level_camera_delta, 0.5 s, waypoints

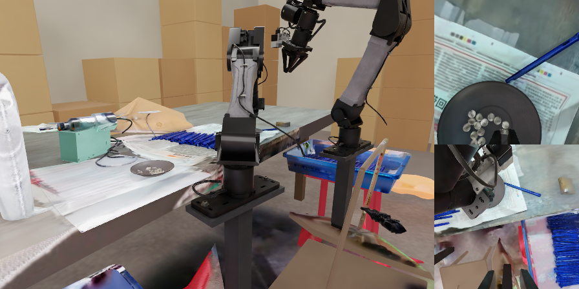R 258 7 1045, -26 91 31, 76 0 65, 24. L 138 209 1109, 11 89 45, 98 -3 -19, 8. Camera 267, 0 27 96, 100 2 0

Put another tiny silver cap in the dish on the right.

R500500500500500500501 L498530510504495503497
